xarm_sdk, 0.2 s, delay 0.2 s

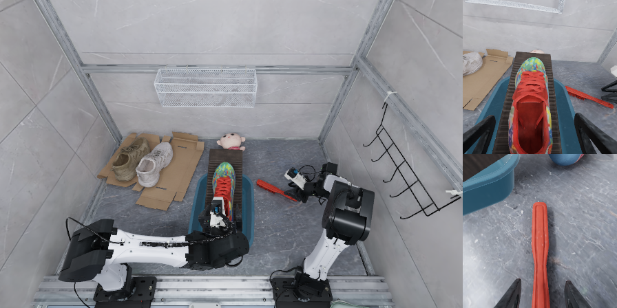R 375 -313 69, 40 63 -66, 85 -52 2, 44. L 213 -29 208, 97 -7 -23, -5 -99 10, 94. Camera -129 -52 899, 65 -1 -76, 0 -100 1
right.set_servo_cartesian([374.9, -313.2, 68.6, 178.2, -48.4, 60.1])
right.set_gripper_position(400)
left.set_servo_cartesian([213.2, -28.8, 207.6, 156.4, -75.1, 20.2])
left.set_gripper_position(847)

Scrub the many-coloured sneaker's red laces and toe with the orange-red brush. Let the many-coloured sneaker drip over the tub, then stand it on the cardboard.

right.set_servo_cartesian([375.3, -307.1, 66.0, 181.3, -51.7, 59.1])
right.set_gripper_position(392)
left.set_servo_cartesian([208.3, -22.3, 197.0, 181.9, -77.1, -3.1])
left.set_gripper_position(850)
